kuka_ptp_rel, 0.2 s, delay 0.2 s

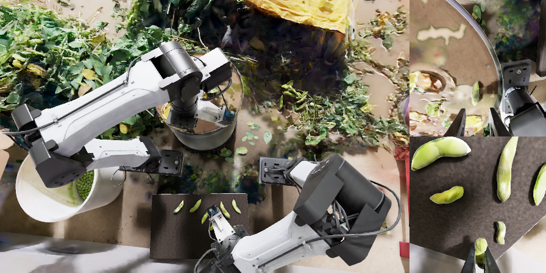R joints 139 101 55 -45 -1 103, -214 -49 198, -1 -2 -100, 59 -81 1, 11. L joints -52 71 65 -88 -1 47, 107 98 358, -2 6 -100, -99 15 3, 28. Camera -71 5 927, 22 7 -97, 9 -99 -6

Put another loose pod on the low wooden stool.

R: PTP_REL {A1 -0.02, A2 -0.07, A3 0.02, A4 -0.17, A5 0.00, A6 -0.13}
R: GRIP(9.6)
L: PTP_REL {A1 -0.04, A2 0.09, A3 0.18, A4 -0.12, A5 -0.03, A6 -0.11}
L: GRIP(29.1)
